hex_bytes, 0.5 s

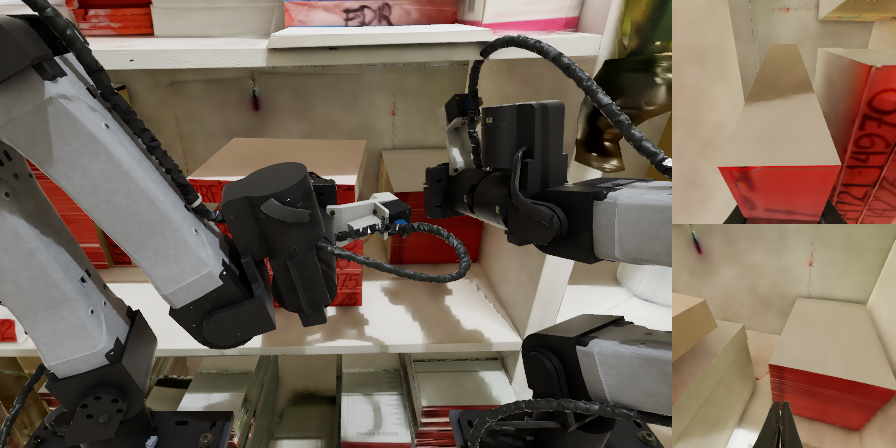R 140 221 522, -24 25 94, 97 0 25, 3. L -35 205 455, -3 -4 100, 1 100 4, 33. Camera 424, 0 49 87, 100 1 0

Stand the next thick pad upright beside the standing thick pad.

800800800800800800F576106F099E870854488FFF
